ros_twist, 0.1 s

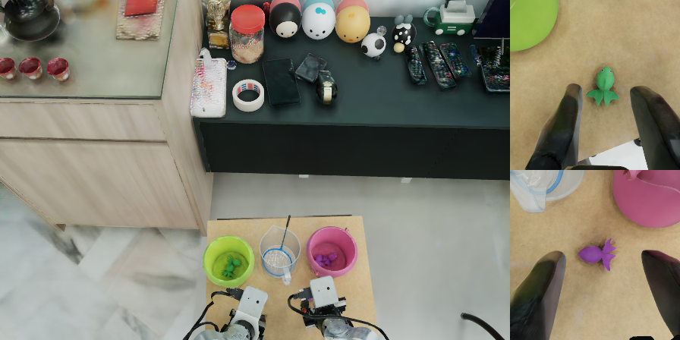R 279 -97 238, 66 12 -75, 18 -98 0, 52. L 255 47 233, 50 -23 -83, -42 -91 0, 34. Camera 59 32 1295, 46 -1 -89, -5 -100 -2

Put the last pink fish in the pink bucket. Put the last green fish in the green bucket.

right_twist: {linear: {x: -0.002, y: 0.001, z: -0.010}, angular: {x: 0.01, y: -0.02, z: -0.03}}
right_gripper: {position: 0.052}
left_twist: {linear: {x: 0.001, y: -0.001, z: -0.009}, angular: {x: 0.00, y: 0.00, z: 0.00}}
left_gripper: {position: 0.034}
